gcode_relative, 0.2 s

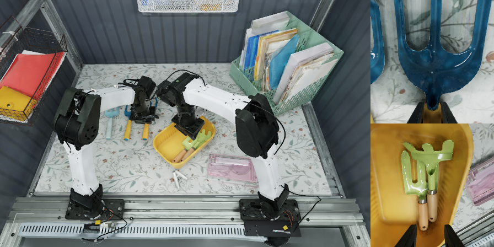R 239 -32 116, -6 -9 -99, -62 -78 11, 31. L 367 159 18, 18 -2 -98, -4 -100 1, 18. Camera -196 -37 840, 56 3 -83, 1 -100 -3

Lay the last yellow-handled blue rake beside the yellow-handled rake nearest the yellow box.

T1 G91 G1 X-0.3 Y0.0 Z-0.1 A0.0 B0.0 C0.0 S31.6
T2 G91 G1 X-0.7 Y0.6 Z0.8 A-0.1 B0.2 C0.0 S31.8
